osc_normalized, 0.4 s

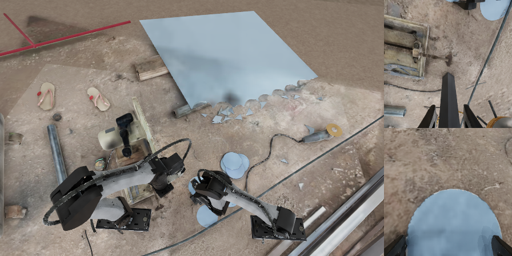R 218 8 21, 60 40 -69, 66 -73 15, 93. L 122 168 334, -1 0 -100, -76 -66 0, 31. Camera -111 44 1224, 52 1 -85, 5 -100 2

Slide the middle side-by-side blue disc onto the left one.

[0.076, -0.075, 0.005, 0.010, 0.001, -0.001, -0.99, 0.000, 0.000, 0.000, 0.000, 0.000, 0.000, 0.31]
